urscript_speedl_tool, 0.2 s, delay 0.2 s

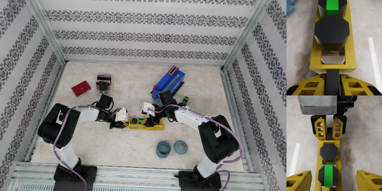R 6 854 401, -79 61 6, 4 -4 100, 50. L -87 925 398, 76 65 -2, -4 1 -100, 12. Camera 954, 1 85 53, 100 -1 0

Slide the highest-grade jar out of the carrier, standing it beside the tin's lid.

speedl(in_tool([0.000, 0.000, 0.025, 0.00, 0.00, 0.00]), a=5) # right
rq_move(117) # right
speedl(in_tool([0.000, 0.000, 0.000, 0.00, 0.00, 0.00]), a=5) # left
rq_move(255) # left
